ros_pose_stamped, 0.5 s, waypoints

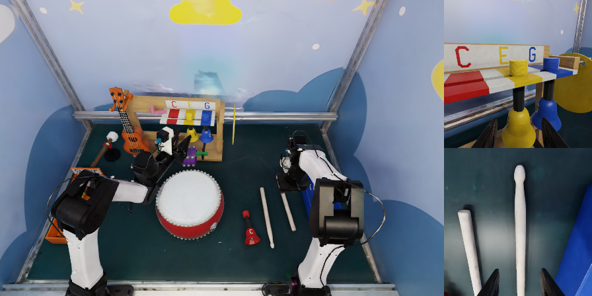R 346 -315 72, 7 2 -100, 10 -99 -1, 44. L 480 72 224, 84 -52 18, -52 -85 -1, 48. Camera -130 -60 893, 64 -1 -77, 0 -100 1
right_pose: {position: {x: 0.3459, y: -0.3152, z: 0.0720}, orientation: {x: -0.998, y: -0.052, z: -0.038, w: 0.008}}
right_gripper: {position: 0.0437}
left_pose: {position: {x: 0.4804, y: 0.0723, z: 0.2236}, orientation: {x: 0.614, y: -0.176, z: 0.741, w: 0.208}}
left_gripper: {position: 0.0476}

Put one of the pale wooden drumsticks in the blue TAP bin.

right_pose: {position: {x: 0.3307, y: -0.3174, z: 0.0683}, orientation: {x: -0.998, y: -0.059, z: -0.003, w: 0.000}}
left_pose: {position: {x: 0.4806, y: 0.0722, z: 0.2226}, orientation: {x: 0.615, y: -0.177, z: 0.740, w: 0.208}}
left_gripper: {position: 0.0482}
